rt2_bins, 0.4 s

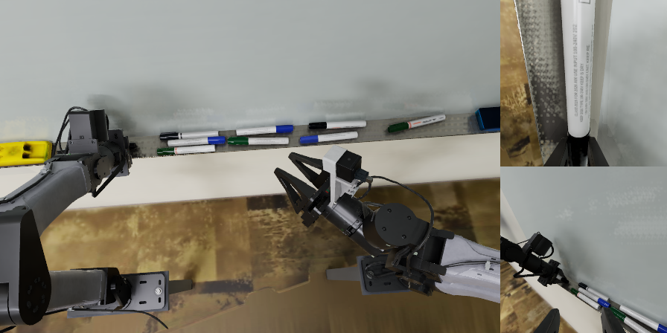R 186 -50 242, 71 70 -1, 68 -69 -26, 37. L 329 308 19, 49 0 -87, 87 1 49, 17. Camera 16 21 811, 29 -1 -96, -7 -100 -1

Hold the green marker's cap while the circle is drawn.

0 128 128 128 128 128 128 149 128 128 128 128 128 128 255
